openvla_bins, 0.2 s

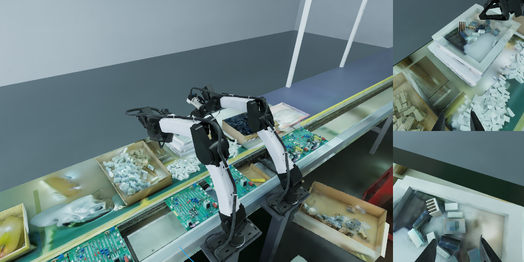R -19 -81 1331, -61 31 73, 56 -48 68, 47. L -144 26 1092, 11 13 98, 99 9 -13, 27. Camera 824, 0 -83 -56

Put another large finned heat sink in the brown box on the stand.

118 131 137 128 127 127 134 128 128 128 128 128 128 75
